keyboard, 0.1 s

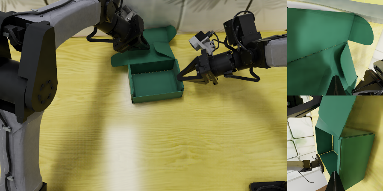R 113 565 322, -87 49 -5, 48 87 7, 0. L 14 569 430, 67 74 7, 74 -67 10, 0. Camera 635, 1 91 42, 100 -1 0

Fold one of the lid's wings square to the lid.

L> w1
